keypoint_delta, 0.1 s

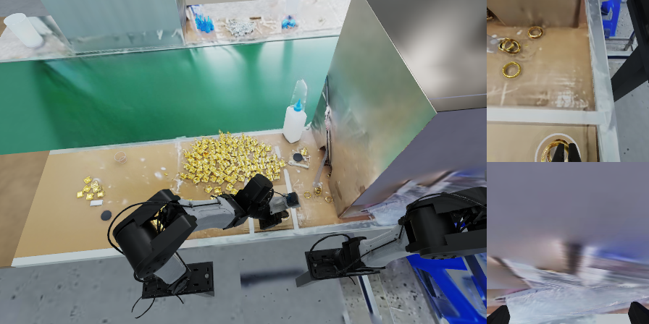R 556 617 252, -6 55 83, 100 -3 9, 95. L 118 791 260, 75 65 7, 10 -1 -99, 5. Camera 840, -2 87 50, 100 2 0

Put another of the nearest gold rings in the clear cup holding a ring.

R500500500 L500500500502500477498500523
